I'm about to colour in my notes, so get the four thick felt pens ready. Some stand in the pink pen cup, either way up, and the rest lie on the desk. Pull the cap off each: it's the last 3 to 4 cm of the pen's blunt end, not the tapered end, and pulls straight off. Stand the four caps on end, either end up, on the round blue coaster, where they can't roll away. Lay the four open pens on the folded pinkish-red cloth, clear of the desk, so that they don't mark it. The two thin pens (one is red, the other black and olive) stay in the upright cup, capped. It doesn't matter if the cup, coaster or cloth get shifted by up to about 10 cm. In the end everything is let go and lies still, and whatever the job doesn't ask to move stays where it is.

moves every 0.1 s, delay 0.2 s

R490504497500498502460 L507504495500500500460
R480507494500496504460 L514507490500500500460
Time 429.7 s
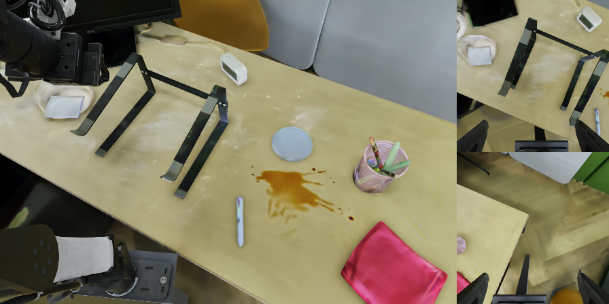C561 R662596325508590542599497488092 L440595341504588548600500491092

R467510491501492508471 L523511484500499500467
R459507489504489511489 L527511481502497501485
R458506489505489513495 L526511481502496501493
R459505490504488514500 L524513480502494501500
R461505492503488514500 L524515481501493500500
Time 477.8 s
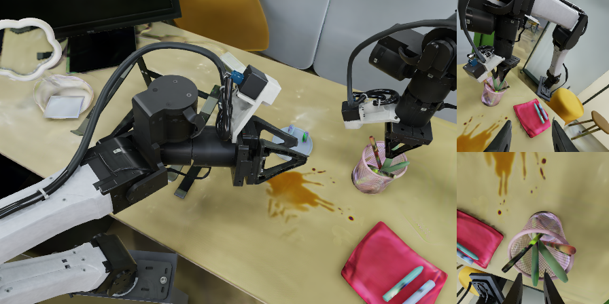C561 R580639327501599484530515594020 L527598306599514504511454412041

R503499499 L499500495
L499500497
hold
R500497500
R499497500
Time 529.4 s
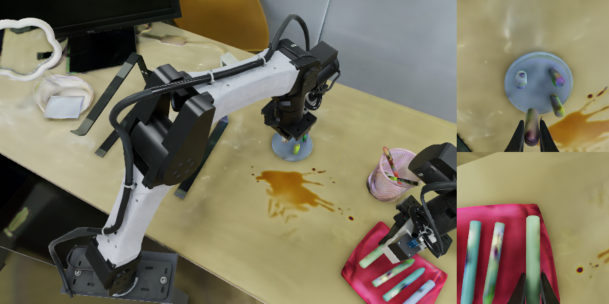C561 R575660286450585481448488585014 L534658349510599510570500429014

R508514493499501495490 L494522504498500503490
R508514494499501496490 L494523504498500503490
R508513494500500496490 L495521504498500503490
R508512493500500496490 L495519504498500503490
R508511494500500496490 L495517504498500502490
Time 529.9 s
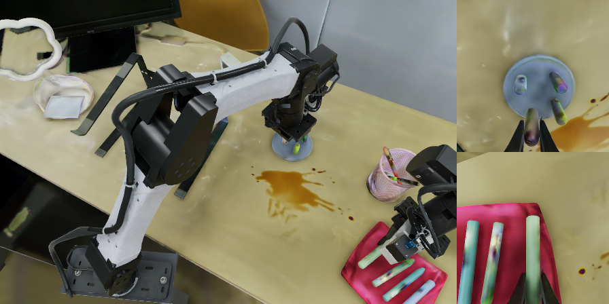C561 R575661286451585481448489585014 L534660349510599510570500429014

R508510494500501496490 L495516504
R508510494500500496490 L495515504
R508510494500500496490 L495515504
R506508495 L496513503
R503505497 L497509502
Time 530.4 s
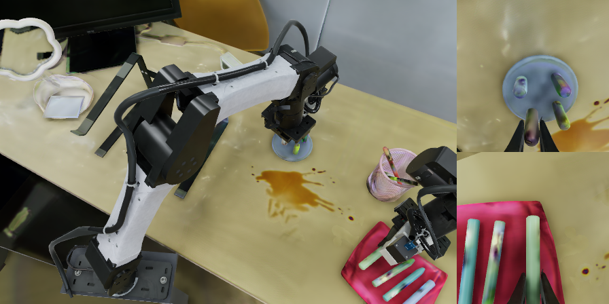C561 R576663285453586481448490585014 L533662350509599509570500429014

R501502499 L499503501
hold
hold
hold
hold
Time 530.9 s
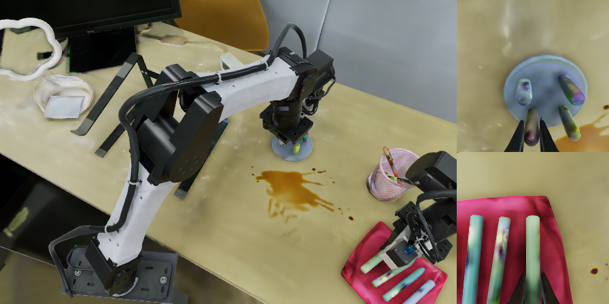C561 R577664284454587481448491585014 L532663350509599508570500429014

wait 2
R500500500500500501514 L500501500500500500514
R500500500500500501512 L500501500500500500511
R500499499500500500509 L500501500500500500508
R500499500
L501497499
L501496499
R500490500 L501487499
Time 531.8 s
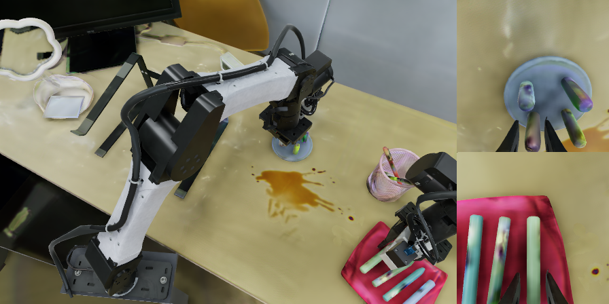C561 R577664284454587481448491585025 L532665350508599508571500429025

R500481500 L501477499
R503464500 L502456500
R503448503503500504500 L506437503503500497500
R512442501505500507517 L495435494505500495517
R522446497506500507517 L480441481505500495517
R520460498505500507508 L475454476503500496508
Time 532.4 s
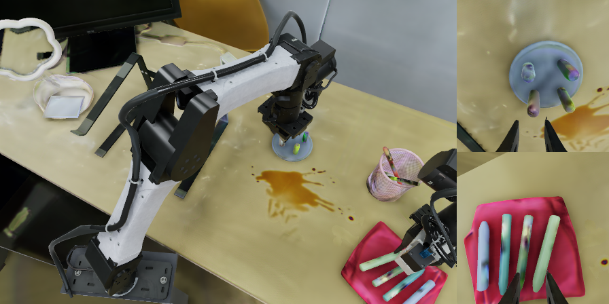C561 R583654280458588478448497585033 L531654349506600506571500429033

R509471502505499507500 L481465482503500497500
R503480504503498506500 L488478488502500498500
R501482504503498505500 L490486490
R499482504503498505500 L492486491
R497482505504499506500 L494483493502500498500
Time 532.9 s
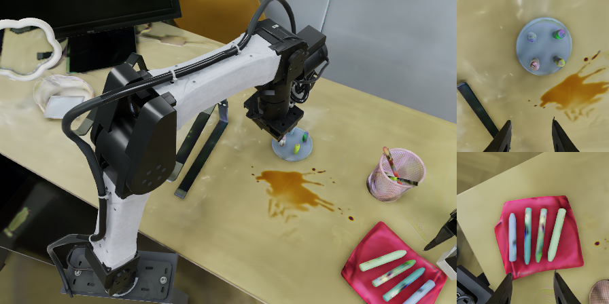C561 R591646277457588479449495586041 L523645342506600506571500429041

R498483505503499506500 L495482494503500497500
R500483504503499505500 L494482493503500497500
R500483504503499505500 L494482493503500497500
R498483505503499505500 L497483496503500497500
R496485506503499505500 L499484498503500497500
